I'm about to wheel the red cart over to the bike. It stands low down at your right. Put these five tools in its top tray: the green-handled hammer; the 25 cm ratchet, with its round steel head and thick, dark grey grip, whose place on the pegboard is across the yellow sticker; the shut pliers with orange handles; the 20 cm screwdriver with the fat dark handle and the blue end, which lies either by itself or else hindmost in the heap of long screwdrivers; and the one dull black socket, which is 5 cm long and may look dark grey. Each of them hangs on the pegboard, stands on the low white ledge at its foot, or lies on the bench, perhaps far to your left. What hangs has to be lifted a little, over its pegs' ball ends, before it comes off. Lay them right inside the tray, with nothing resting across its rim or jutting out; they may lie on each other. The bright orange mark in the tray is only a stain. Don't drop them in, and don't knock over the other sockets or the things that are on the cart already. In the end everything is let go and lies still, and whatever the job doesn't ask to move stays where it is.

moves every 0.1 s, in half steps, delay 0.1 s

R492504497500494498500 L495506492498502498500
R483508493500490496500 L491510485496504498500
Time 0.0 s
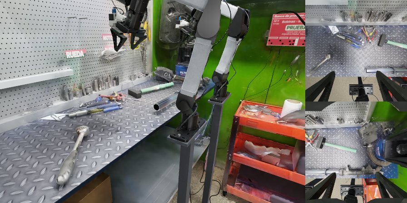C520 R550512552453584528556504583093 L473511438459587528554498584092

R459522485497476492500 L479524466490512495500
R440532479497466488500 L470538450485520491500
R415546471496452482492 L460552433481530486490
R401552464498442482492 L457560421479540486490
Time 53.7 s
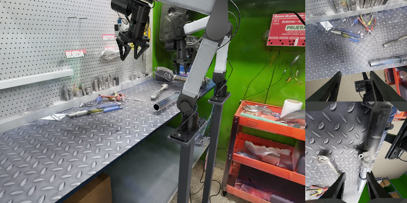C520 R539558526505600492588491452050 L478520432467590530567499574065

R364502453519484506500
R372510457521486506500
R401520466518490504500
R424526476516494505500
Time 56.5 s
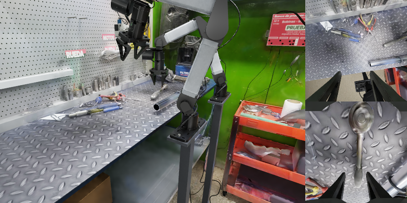C520 R509576516497600508594505465050 L478520432467590530567499574065

R526566500497500490500
R522550500497500492500
R520538500497500492500
R520528498497500492500
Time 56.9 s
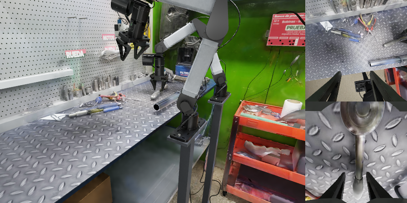C520 R509581516498600507594504465050 L478520432467590530567499574065

R520524498497500492500
R520522498497500492500
R520522500497500492500
R520522500497500492500
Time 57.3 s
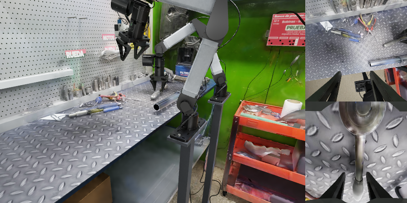C520 R510582516499600507594504465050 L478520432467590530567499574065

R516518499
R508508497
hold
hold
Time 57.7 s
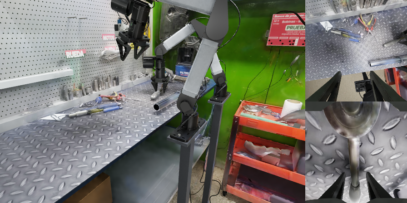C520 R512584515502600507594501465050 L478520432467590530567499574065

hold
R500500500500500500460
R500500500500500500460
R500500500500500500472
R504500500500500500484
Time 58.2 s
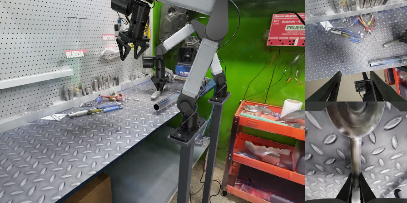C520 R511584515501600507594502465017 L478520432467590530567499574065

R504500500500500500485
R504502500500500500485
hold
R504500500
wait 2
R502494500
R500486500
R496460500500500504490
R488434501501500508490
R497404510501504510490
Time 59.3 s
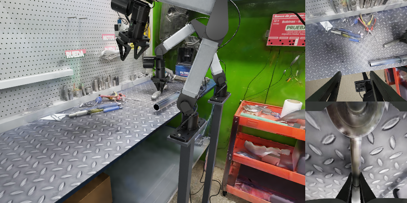C520 R516583515508600505594495465017 L478520432467590530567499574065

R490372521502508518490
R513356539500518522490
R539352553500526524490
R577368560498534518490
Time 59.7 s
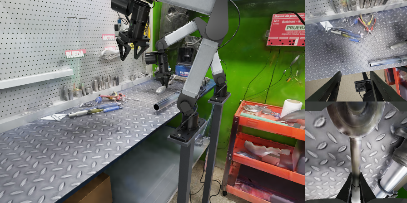C520 R522571519511599502590491458017 L478520432467590530567499574065

R605390559495538512490
R631414551493542507490
R638428544492542505490
R640438538495542506490
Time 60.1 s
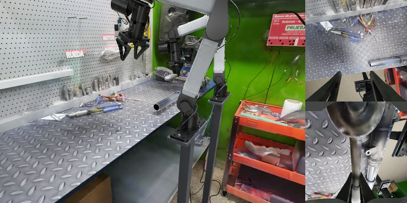C520 R545559529514599495576486437017 L478520432467590530567499574065

R641448532497542508490
R639462526499542508490
R638472520499540506490
R630482515501538506490
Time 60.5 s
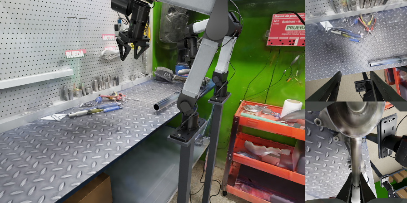C520 R571554535512598486554481418017 L478520432467590530567499574065

R623490510503536506490
R617496506504532504490
R615500502504530502490
R614504500506528499490
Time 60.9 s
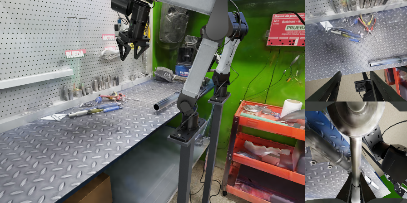C520 R591556536505598480528479406017 L478520432467590530567499574065

R614506498506526497490
R616510498508526495490
R618514496509526493490
R626522489507526493490
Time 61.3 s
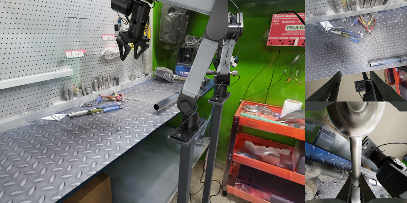C520 R610560536500598481504481402017 L478520432467590530567499574065

R631530483503526494490
R638540476503528492490
R642546470505528492490
R643556464507530489490
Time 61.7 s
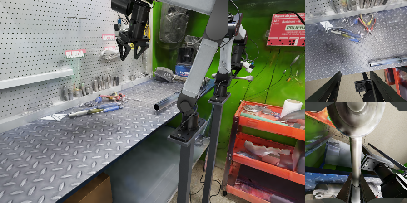C520 R633569534497599485479485403017 L478520432467590530567499574065

R641562462507530487490
R637570460507528487490
R635572460509530487490
R635574460511530485490
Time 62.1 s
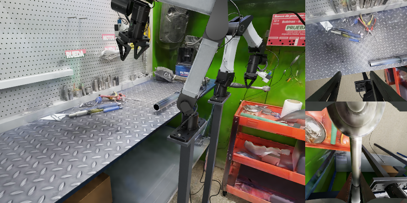C520 R655585526498599489458490410017 L478520432467590530567499574065

R640570466514530481490
R634568476516526479490
R625568481516524479490
R591574490513516483490
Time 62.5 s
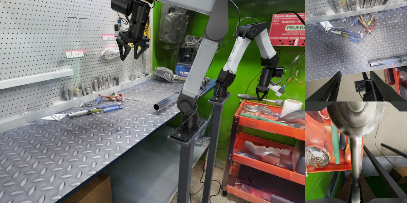C520 R672603519502600495442497419017 L478520432467590530567499574065

R568578498509510487490
R549580506507504489490
R539582509505502492490
R535572509503500492490
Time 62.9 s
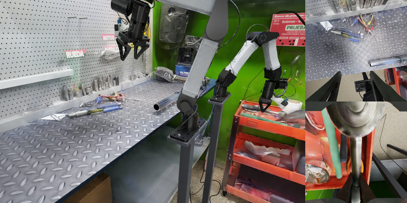C520 R677621519505600498439501421017 L478520432467590530567499574065

R531564505503500494490
R535546507503500492490
R539534509503500490490
R539520511503498490490
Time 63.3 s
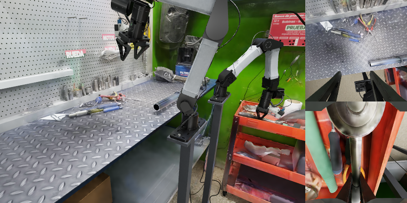C520 R674633518502600497439499421017 L478520432467590530567499574065

R537514515503498490490
R535506515501498492490
R533500515501498492490
R539492513503498490490
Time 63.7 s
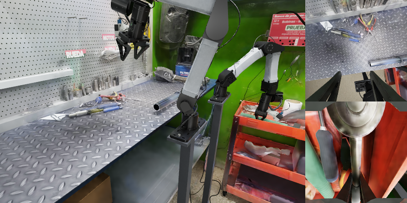C520 R673638518500600497439498421017 L478520432467590530567499574065

R541488515503498488490
R541486515503498488490
R539486513503498490490
R539486513503498490490
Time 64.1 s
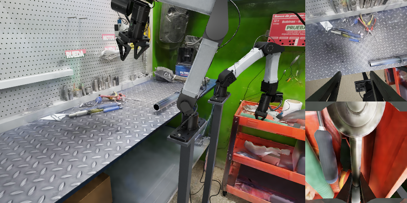C520 R674638518501600497439498421017 L478520432467590530567499574065

R539486513503498490490
R533486511501498490490
R523490510501500494490
R515492507
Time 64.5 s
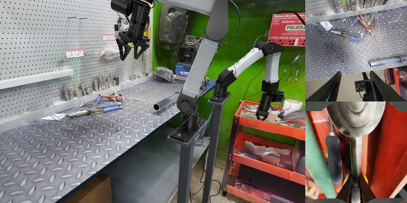C520 R677637519504600498440501420017 L478520432467590530567499574065

R512492503
R508492501
R504494500
R504494502
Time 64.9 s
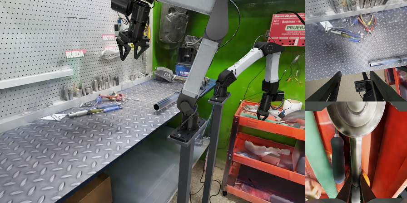C520 R678637519505600498440501420017 L478520432467590530567499574065

R506500501
R504504502
R504504500500500498516
R500504500500500500516
R500504500500500500512
R498506500
R494498499
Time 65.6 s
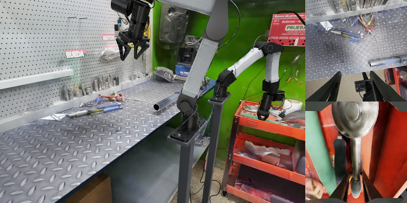C520 R679637520506600498440502420031 L478520432467590530567499574065

R494490499
R492462499
R492438499
R490408499
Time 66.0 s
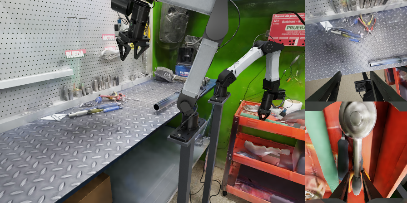C520 R681629520507600499440503420031 L478520432467590530567499574065

R482392500
R461386509500490504500
R447388519500482502500
R417402537500466504500
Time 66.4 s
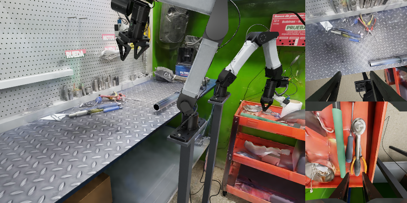C520 R679609522508600499442504418031 L478520432467590530567499574065

R396414547503452506500
R374424555503442506500
R368428555504436504500
R362432554504432504500
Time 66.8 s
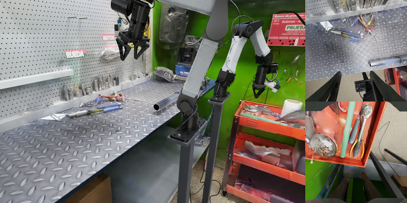C520 R662591532509600504468507406031 L478520432467590530567499574065

R362436552506432501500
R360444548508430501500
R359448544510430499500
R359456538510432499505
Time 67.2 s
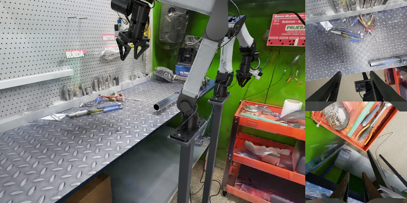C520 R640577542510599513508513401031 L478520432467590530567499574065

R358462534512434499505
R362470528512436501508
R363476522512436501506
R365482514512440503505
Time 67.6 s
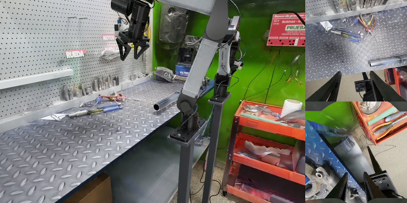C520 R614566551504595531553524419041 L478520432467590530567499574065

R368484507510442503500
R371490499510444503500
R373492497510446503500
R375494497512446503500
